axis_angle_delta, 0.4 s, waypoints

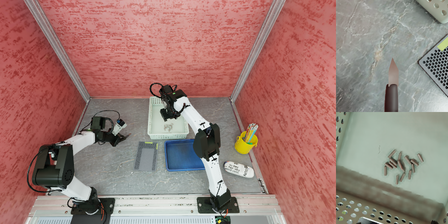R 433 -68 154, 25 12 -96, 40 -92 0, 56. L 347 206 66, 37 -56 -75, -72 -68 15, 9. Camera -133 -58 888, 64 -1 -77, -1 -100 0

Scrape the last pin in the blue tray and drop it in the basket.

right position: -0.8 0.0 1.6; rotation: 0.30 -0.95 -0.05 1.5; gripper: 5.6
left position: -1.0 2.9 -0.7; rotation: 0.89 -0.08 -0.46 12.2; gripper: 0.0
